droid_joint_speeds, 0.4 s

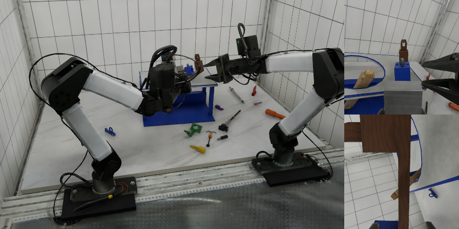R joints 20 61 43 -3 -25 86, 310 -117 247, 65 69 -33, -30 -17 -94, 39. L joints -70 68 32 38 -41 -15, 221 5 273, 86 -50 2, -49 -83 28, 24. Camera -759 259 685, 85 -19 -49, -22 -98 0

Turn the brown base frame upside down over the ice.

[0.01, 0.02, -0.04, 0.04, 0.05, 0.03, 0.56, 0.00, 0.01, 0.01, 0.00, -0.01, 0.00, 1.00]
